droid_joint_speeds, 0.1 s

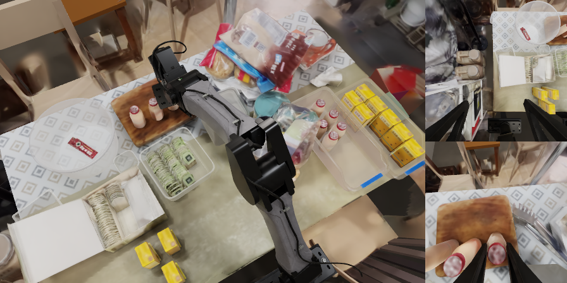R joints 6 130 110 -33 7 8, 584 -198 98, 60 -5 -80, -8 -100 0, 33. L joints 13 78 100 -84 6 12, 280 291 306, 47 1 -88, 1 -100 -1, 92. Camera 76 -56 828, 38 -21 -90, -48 -88 0

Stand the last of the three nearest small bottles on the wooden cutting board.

[0.01, -0.13, -0.01, -0.13, 0.01, 0.00, 0.53, 0.00, 0.00, 0.00, 0.00, 0.00, 0.00, 0.00]
